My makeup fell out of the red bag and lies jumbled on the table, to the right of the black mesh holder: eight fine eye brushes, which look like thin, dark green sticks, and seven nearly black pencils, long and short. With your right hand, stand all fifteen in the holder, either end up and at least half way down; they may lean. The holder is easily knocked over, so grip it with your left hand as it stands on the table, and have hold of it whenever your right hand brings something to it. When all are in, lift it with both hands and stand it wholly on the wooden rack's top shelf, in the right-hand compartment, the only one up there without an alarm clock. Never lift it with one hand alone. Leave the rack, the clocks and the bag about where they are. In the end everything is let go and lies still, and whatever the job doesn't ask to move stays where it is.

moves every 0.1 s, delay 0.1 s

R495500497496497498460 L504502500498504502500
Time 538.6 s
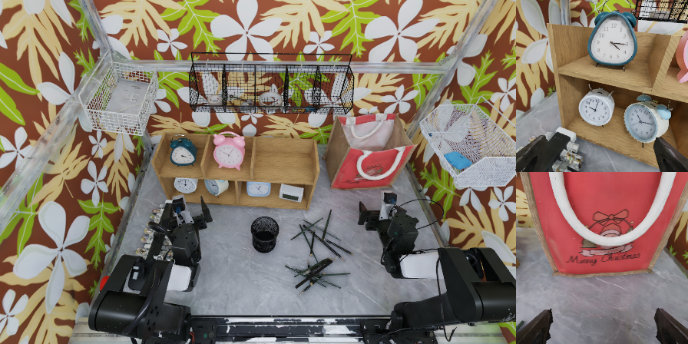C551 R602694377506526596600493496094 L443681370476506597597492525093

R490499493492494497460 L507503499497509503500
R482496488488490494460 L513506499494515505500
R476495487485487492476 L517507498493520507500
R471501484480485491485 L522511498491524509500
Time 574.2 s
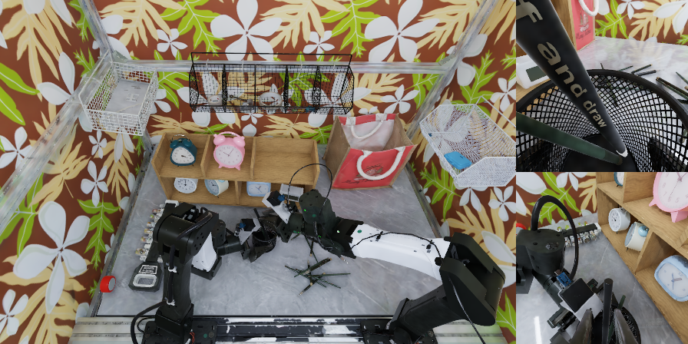C551 R503676353419542541545500589020 L509707353592519534535499406083

R500500505502501502500
R507492498502499499500
R515486493501496496500
R524487486501493491500
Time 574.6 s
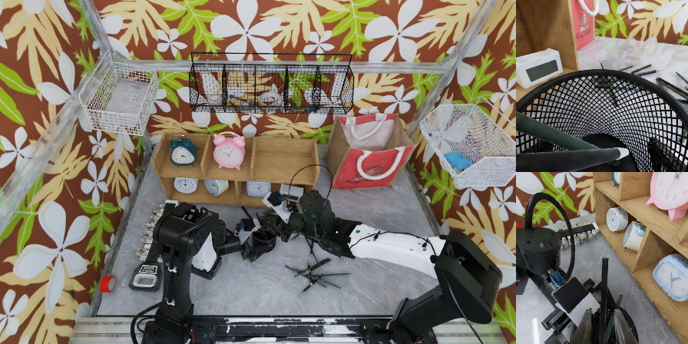C551 R504677354419542542546500589020 L509707353592519535535499406083

R530487480502489487500
R528499476501485482511
R525512475500482479511
R523521475500480477506
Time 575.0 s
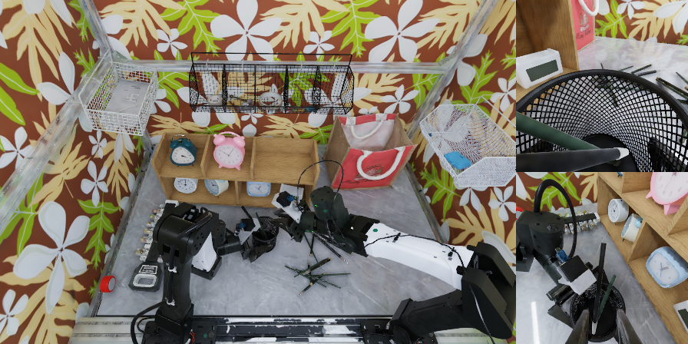C551 R512675351422550537540494592027 L509707353592519535535499406083

R524524474500479476500
R524522474500479476500
R523520475500479477500
R524522475499479477500
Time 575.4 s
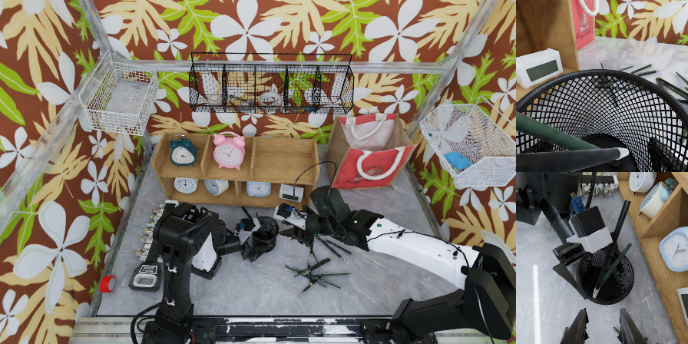C551 R519683346430567525523487597030 L509707353592519535535499406083

R525527475498479476500
R527528475498479475500
R528527475498480475500
R528525477499480475500
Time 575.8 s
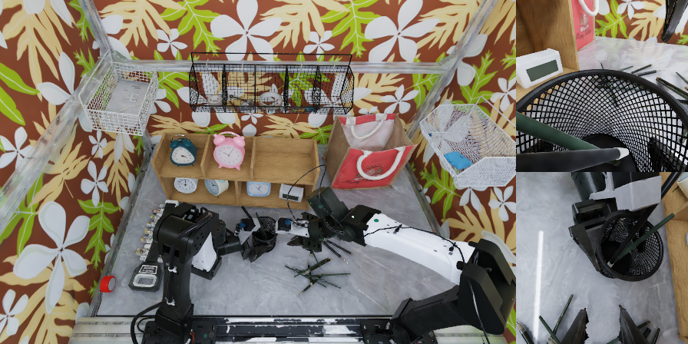C551 R525690341442580514502485599030 L509707353592519535535499406083

R529524477500481475500
R528522478500480474500
R527520478499480474500
R525518480499480474500
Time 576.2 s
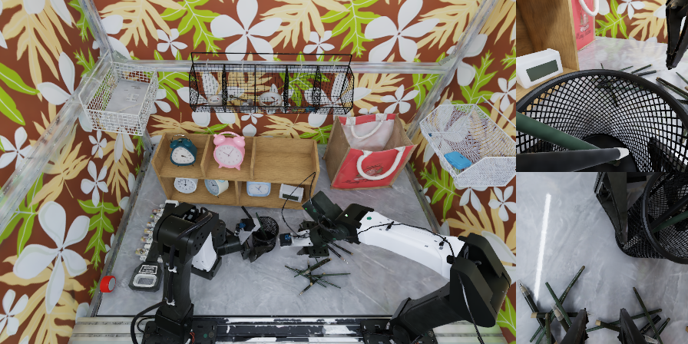C551 R532698336460591506483486598030 L509707353592519535535499406083

R525515481499481475500
R521509483499485480500
R520506485499487482500
R519505487498488484500
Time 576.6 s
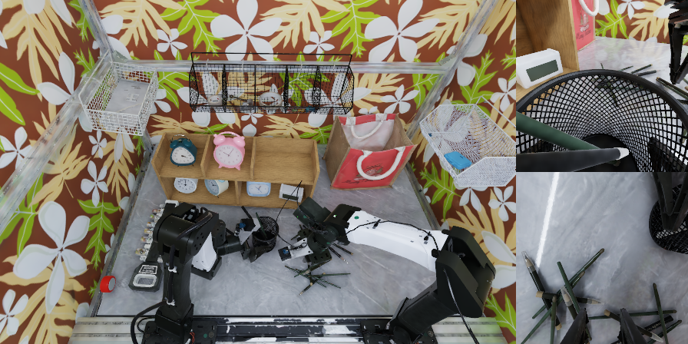C551 R536704333477597502467490594030 L509707353592519535535499406083

R517504488498489485500
R517504487497489485500
R514501488498491488500
R513500488498492489500
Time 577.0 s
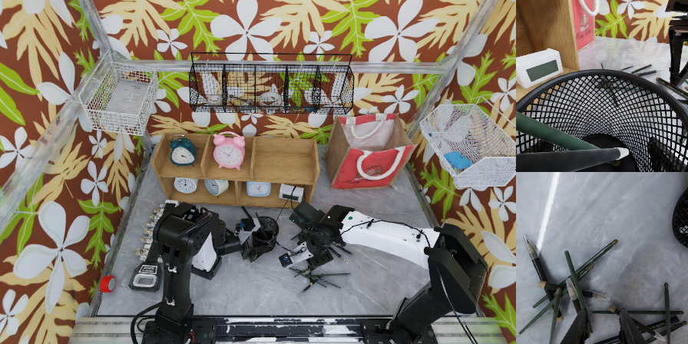C551 R539706332487599502459493591030 L509707353592519535535499407083

R513500489497492488500
R514502488497491487500
R513501488497492488500
R513499489497493491500
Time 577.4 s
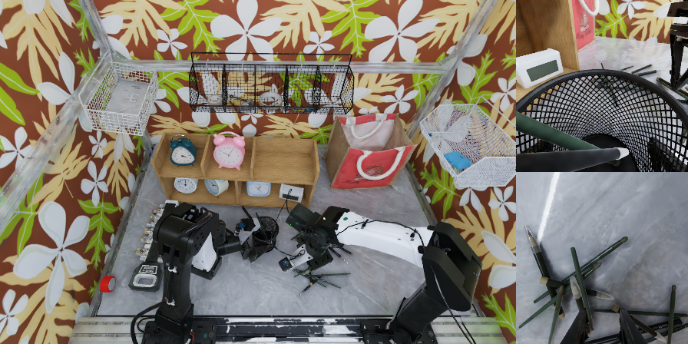C551 R540708331494600502454495589030 L509707353592519535536499407083

R511497490497495493500
R510496491497496494500
R510496491496496494500
R510496490496496494500
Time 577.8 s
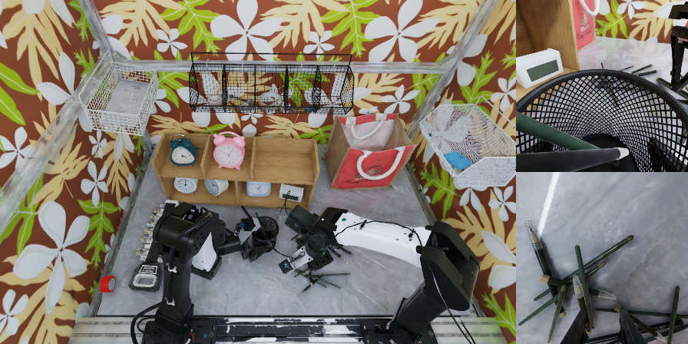C551 R541708331496600502452496588030 L509707353592519535536499407083

R509497491496497495500
R507498492497498496500
R505499494498499497500
R503499497
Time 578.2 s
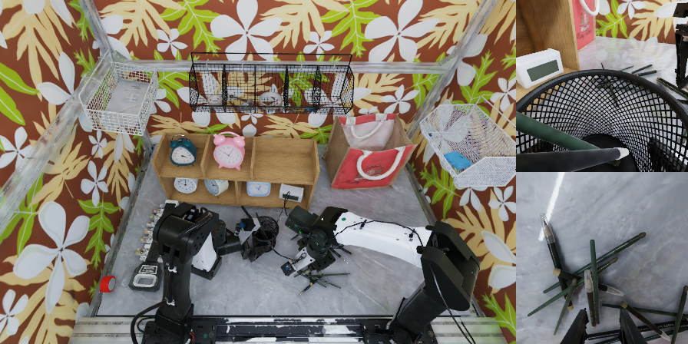C551 R543707329500600500450500586030 L509707353592519535536499407083

hold
hold
hold
hold
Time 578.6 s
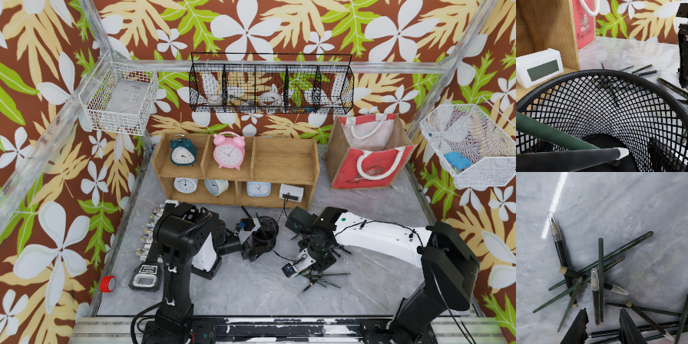C551 R543707328501600499449502586030 L509707353592519535536499407083

R493500498500500500490
R487500494500500500490
R479500489500501500494
R478501486
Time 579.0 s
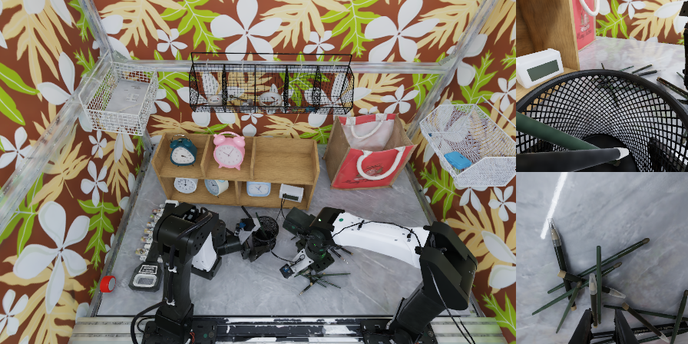C551 R540707328501600499447501585021 L509707353592519535536499407083

R484501489500503500500
R488503492500504500500
R490504493500504500500
R489504494500504500500
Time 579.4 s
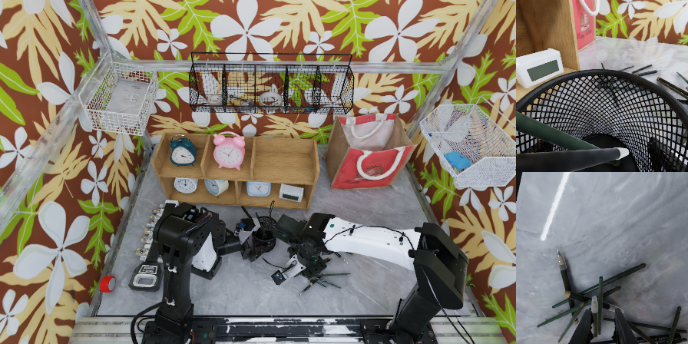C551 R535707324501600499447501585021 L509707353592519535536499407083

R491506496500503500500
R494508499500503501500
R496510501500503501500
R497508501501503501500
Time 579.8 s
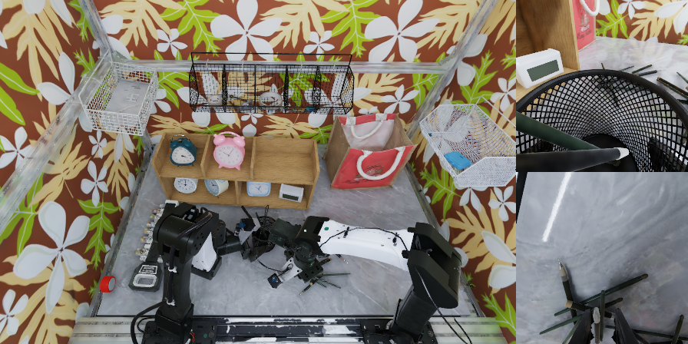C551 R533708322502600499447502585021 L509707353592519535536499407083

R498510500
R500512499
R501513498
R502512498
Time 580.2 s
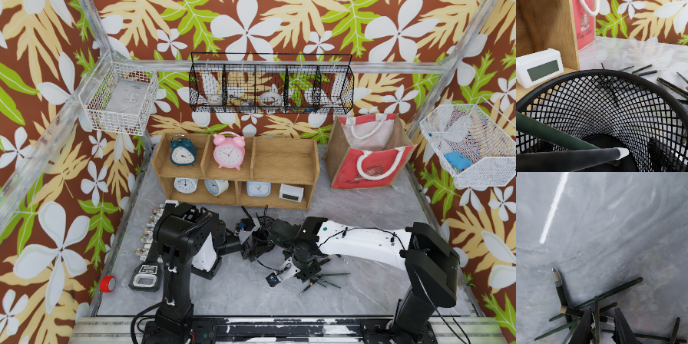C551 R532710323501600500448501585021 L509707353592519535536499407083

R502509498
R501507498
R502506497
R503506497
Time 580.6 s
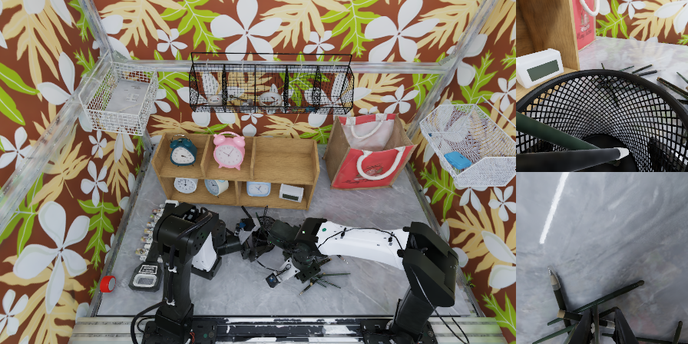C551 R532711323501600500448500585021 L509707353592519535536499407083

R503506497
R502505498
R501503499
hold
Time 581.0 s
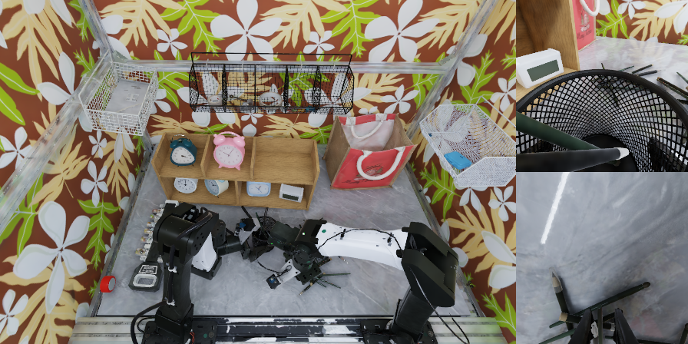C551 R532712323501600500449501586021 L509707353592519535536499407083

R500501500500500500488
R500501500499500500488
R500500500499500500494
hold
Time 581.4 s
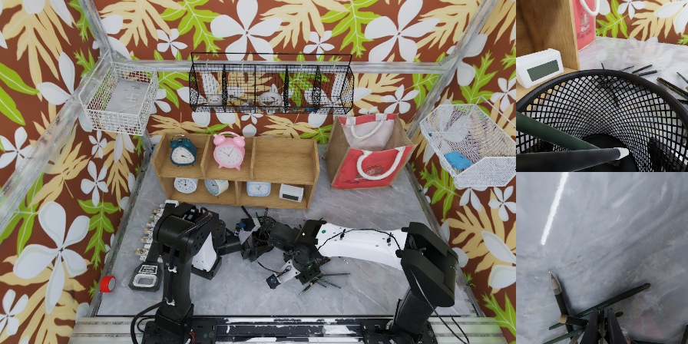C551 R532712322501600500449501586008 L509707353592519535536499407083

hold
hold
R500499500500500500493
R500499500500500500493
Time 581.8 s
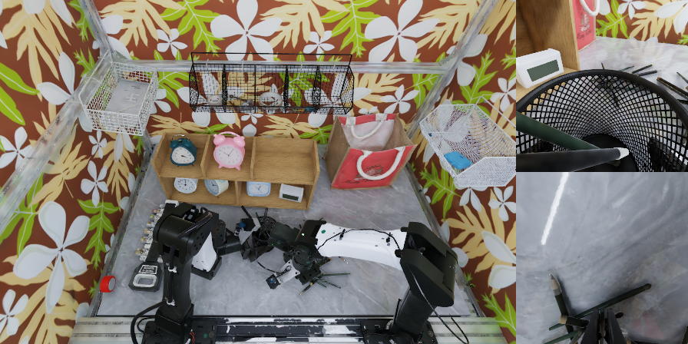C551 R532712322501600499449501586006 L509707353592519535536499407083

R500488500
R500477500
R499463500
R499454501
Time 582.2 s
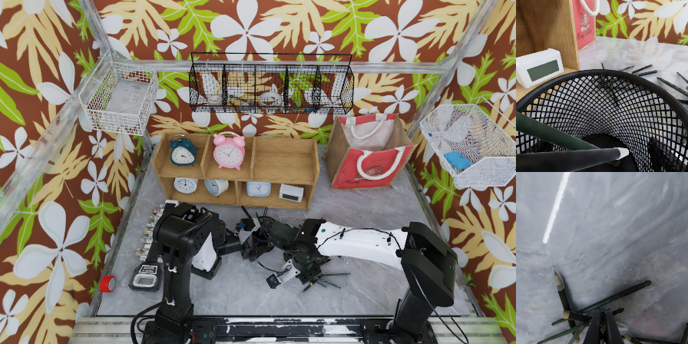C551 R532710323502600499449502586004 L509707353592519535536499407083

R501454499
R504459497
R506472496
R505482496
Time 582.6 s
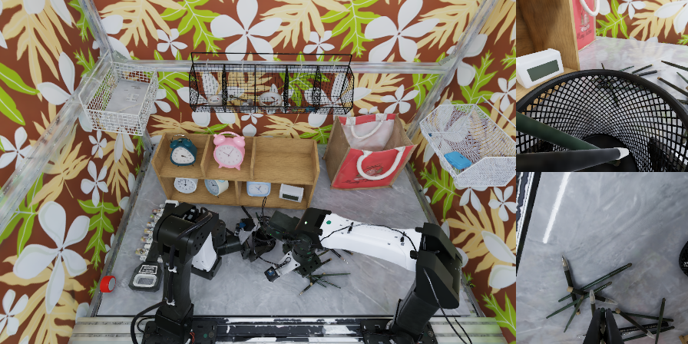C551 R531699323501600499449501586004 L509707353592519535536499407083

R504488497
R501489498
R499489500
R498489500501500503497
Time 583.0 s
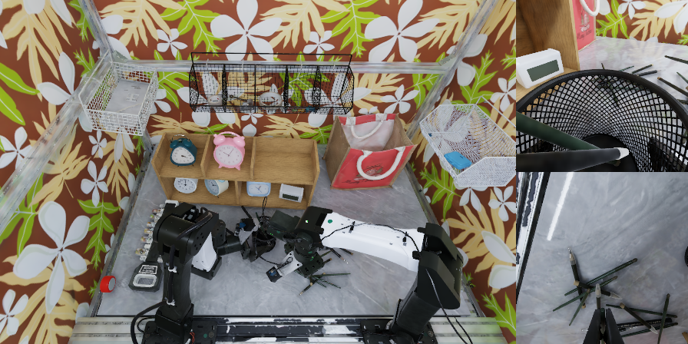C551 R533698323504600498450504586004 L509707353592519535536499407083

R498490500501500503497
R499493500
R499497499
hold
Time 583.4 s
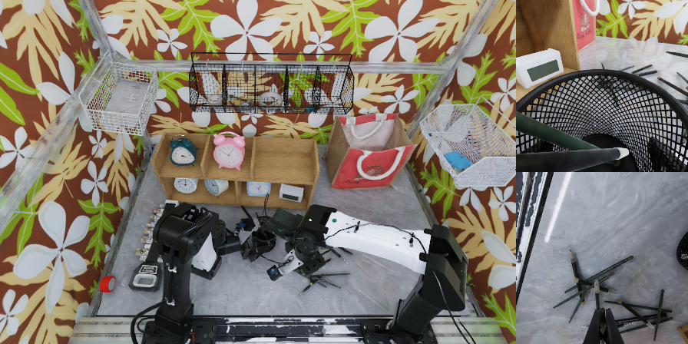C551 R532696323502600499449501586004 L509707353592519535536499407083

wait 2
R499487500500503504497
R499472500500506508497
R497455502500510513497
R497445503500513517497
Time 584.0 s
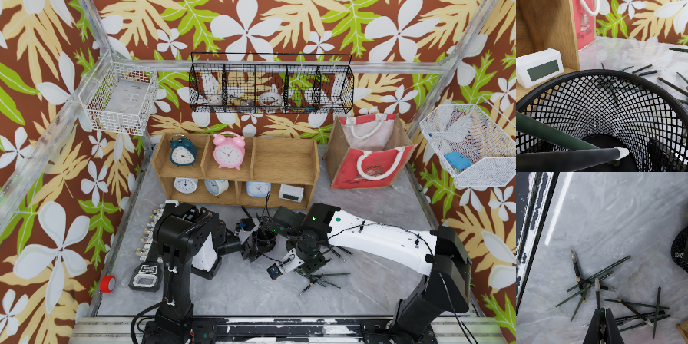C551 R532691322497600500451499587004 L509707353592519535536499407083

R496451508499516518497
R495461510497517518497
R491471514496517518497
R487475517497517520497
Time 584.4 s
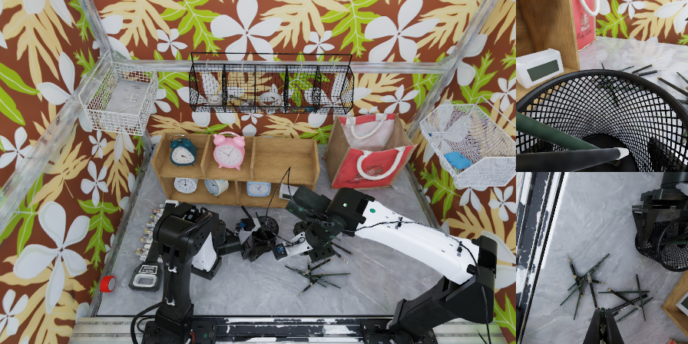C551 R530675325477597502466490593004 L509707353592519535536499407083

R483475519498517521497
R480472522500517524497
R478471524500517524497
R477470525500518525497
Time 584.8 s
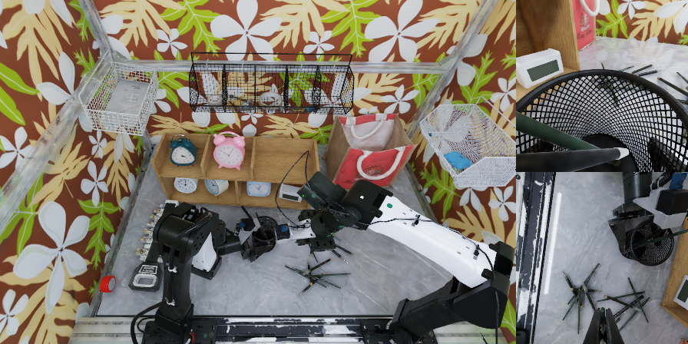C551 R528668329461592505484488598004 L509707353592519535536499407083

R477471526500518525497
R477470526501518525497
R478471527501518525497
R479471527501518525497
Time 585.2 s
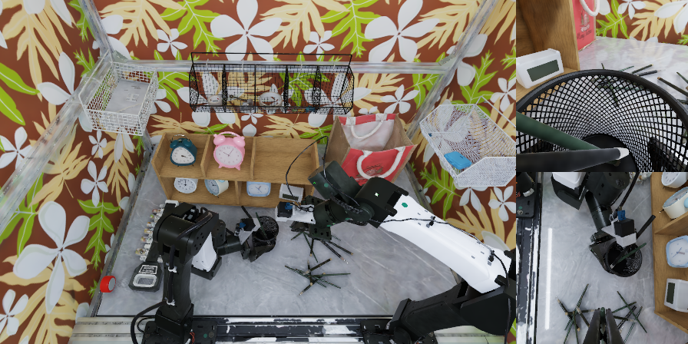C551 R523659335444582513504487599004 L509707353592519535536499407083

R479471529501518525497
R479469530501518526497
R475474532501518526497
R471479533502517525497
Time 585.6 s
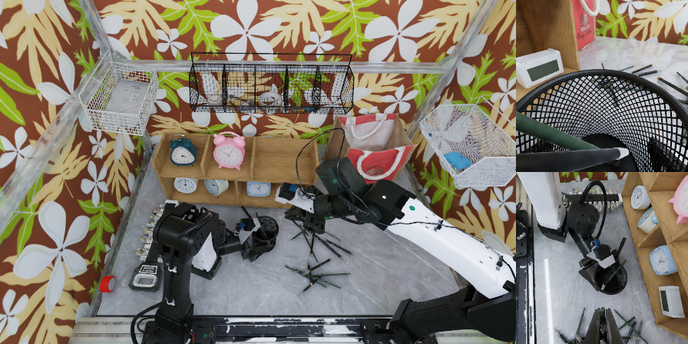C551 R518652341431569523523490597004 L509707353592519535536499407083

R465490535502516523497
R460498537503515521497
R464503534503513516497
R467515531503511513497
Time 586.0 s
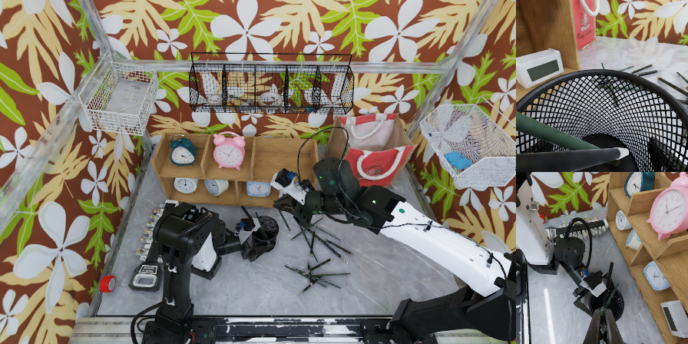C551 R510651348424556532537497593004 L509707353592519535536499407083

R473521529504511512497
R481531523505509510497
R488537517505507508497
R493524514505505507497
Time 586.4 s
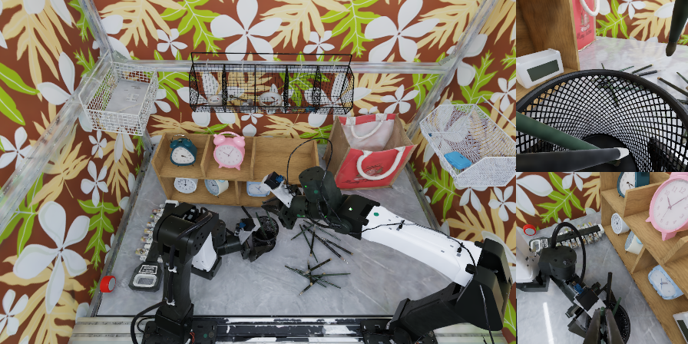C551 R504661352423552536543501590004 L509707353592519535536499407083

R495521513506504507497
R498530510504503504497
R500531509504504503497
R499527510504503504497
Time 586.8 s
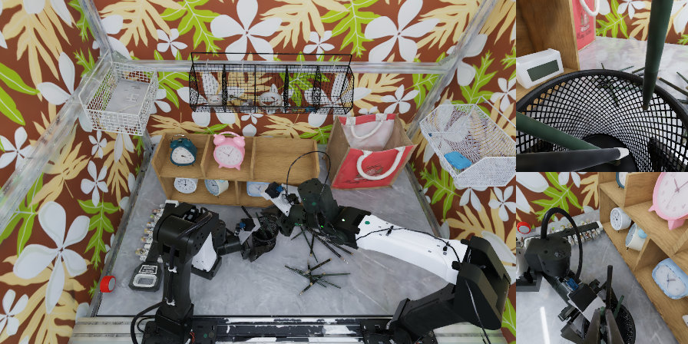C551 R504670352421549538544501590004 L509707353592519535536499407083

R500522509504503504497
R500521509504503503497
R500519509503503503497
R500515509503503503497
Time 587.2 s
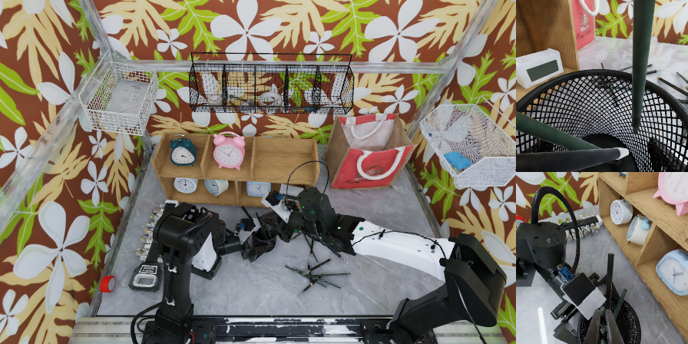C551 R504677352421548538544501590004 L509707353592519535536499407083

R501513509503503503497
R501512508503503502497
R501512508503503502497
R501513508502503502497
